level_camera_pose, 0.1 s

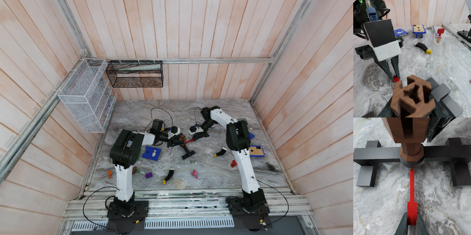R 114 860 512, -60 72 -35, -48 4 88, 12. L 31 803 469, 97 25 -3, -3 -1 -100, 40. Camera 880, 0 78 63, 100 0 0
R529715378440572465452504588012 L508701367597525497497499400040

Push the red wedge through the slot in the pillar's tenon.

R527715377440572465453504588000 L508701367597526497497499400026
